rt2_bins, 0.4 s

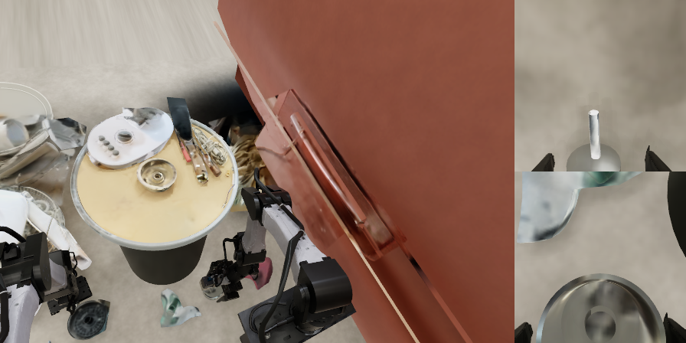R 205 -178 39, 2 57 -82, 100 -2 1, 88. L 347 243 26, 14 10 -99, 16 -98 -8, 63. Camera -1 25 1136, 44 -41 -80, -42 -88 22

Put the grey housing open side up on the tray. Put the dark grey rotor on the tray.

0 128 128 128 128 128 128 7 129 128 128 128 128 128 75
